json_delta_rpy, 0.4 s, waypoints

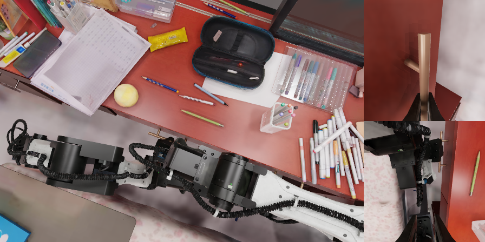R 38 -109 328, 3 18 -98, 99 -16 1, 24. L 117 -17 68, 68 -11 -73, -72 12 -69, 9. Camera 28 -74 1027, 17 3 -99, 20 -98 0

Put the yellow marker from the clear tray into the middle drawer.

{"right": {"rotation": {"roll": 0.0, "pitch": 0.0, "yaw": 0.1}}, "left": {"position": {"x": 2.1, "y": -1.3, "z": 2.0}, "rotation": {"roll": 0.4, "pitch": -1.4, "yaw": -0.3}, "grip": 0.29}}
